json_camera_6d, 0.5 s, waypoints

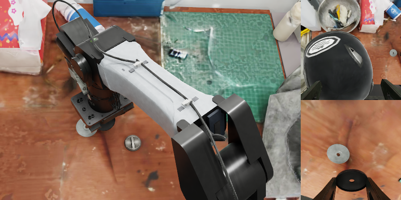R -94 35 800, -11 43 90, 81 -48 33, 47. L -349 -31 528, -15 -4 99, 99 0 15, 92. Camera 798, 11 -43 -89
{"right": {"position": [-0.094, 0.035, 0.800], "rotation": [-0.573, -0.765, 0.295, 0.811, -0.479, 0.334], "gripper": 0.047}, "left": {"position": [-0.349, -0.031, 0.528], "rotation": [0.003, -0.999, -0.042, 0.989, -0.004, 0.146], "gripper": 0.092}}

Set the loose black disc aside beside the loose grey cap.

{"right": {"position": [-0.033, 0.006, 0.822], "rotation": [-0.574, -0.760, 0.305, 0.812, -0.480, 0.332], "gripper": 0.033}, "left": {"position": [-0.349, -0.031, 0.528], "rotation": [0.004, -0.999, -0.043, 0.989, -0.003, 0.146], "gripper": 0.092}}
